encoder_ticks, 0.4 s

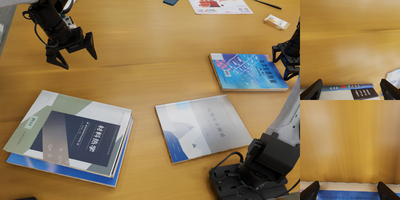R joints -40 141 119 -63 6 56, 370 -642 25, 1 -14 -99, -99 11 -2, 95. L joints -20 124 105 -64 19 -21, 404 109 95, 0 -34 -94, 1 -94 34, 95. Camera -112 28 567, 58 -18 -80, -18 -98 9
1594,3653,3403,1334,2117,2683,95,1826,3465,3241,1321,2262,1805,95

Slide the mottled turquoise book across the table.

1645,3626,3335,1293,2021,2728,95,1826,3465,3241,1321,2262,1805,95
